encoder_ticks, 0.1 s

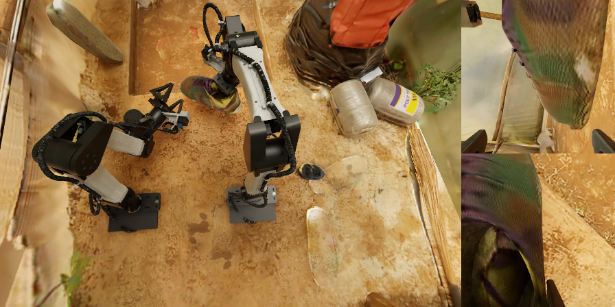R joints 9 103 97 -67 -8 -36, 390 -147 179, 26 18 -95, 71 -71 6, 11. L joints -19 109 26 84 18 81, 387 41 141, 79 -61 2, -8 -14 -99, 93. Camera -10 -123 744, 25 -5 -97, -6 -100 3
2145,3222,3147,1286,1955,1641,11,1834,3284,2341,3007,2257,2965,93

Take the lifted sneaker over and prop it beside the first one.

2144,3195,3155,1293,1939,1650,0,1832,3277,2340,3002,2257,2966,94
